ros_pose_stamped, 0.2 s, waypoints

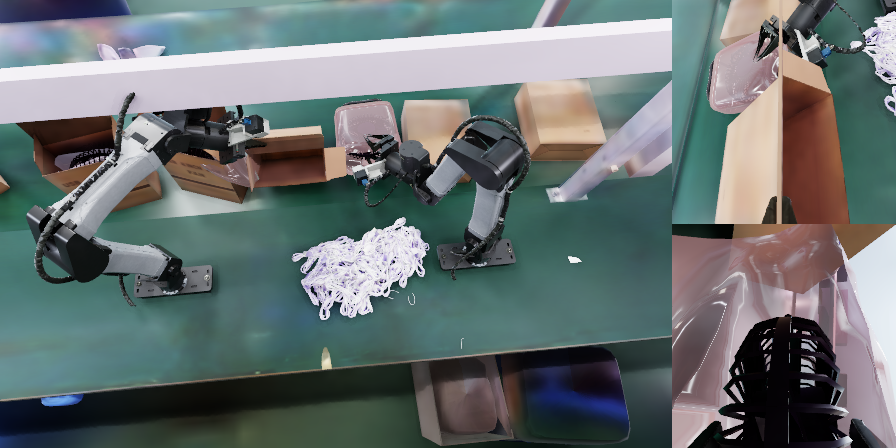R 323 -147 84, 76 58 -29, 29 10 95, 70. L 226 122 285, 20 -76 -62, -95 0 -30, 2. Camera -306 -7 1048, 39 -3 -92, -9 -100 -1
right_pose: {position: {x: 0.3228, y: -0.1473, z: 0.0839}, orientation: {x: 0.392, y: 0.702, z: 0.546, w: 0.235}}
right_gripper: {position: 0.0704}
left_pose: {position: {x: 0.2263, y: 0.1218, z: 0.2846}, orientation: {x: 0.593, y: -0.678, z: 0.389, w: 0.194}}
left_gripper: {position: 0.0021}

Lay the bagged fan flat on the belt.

right_pose: {position: {x: 0.3200, y: -0.1366, z: 0.0801}, orientation: {x: 0.381, y: 0.700, z: 0.559, w: 0.229}}
right_gripper: {position: 0.0300}
left_pose: {position: {x: 0.2263, y: 0.1220, z: 0.2848}, orientation: {x: 0.593, y: -0.678, z: 0.389, w: 0.194}}
left_gripper: {position: 0.0000}
